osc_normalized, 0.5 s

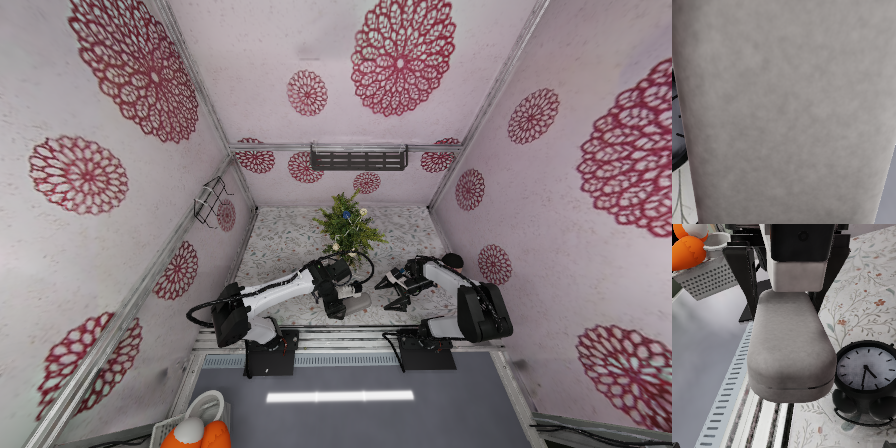R 115 -124 159, -27 93 -25, 92 17 -34, 88. L 76 44 131, -27 -33 -90, -91 -22 36, 56. Camera -132 61 892, 64 -1 -77, -1 -100 1

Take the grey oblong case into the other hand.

[-0.002, 0.002, 0.000, -0.002, 0.001, -0.004, -1.00, -0.004, 0.000, -0.006, 0.013, 0.017, 0.003, -0.01]
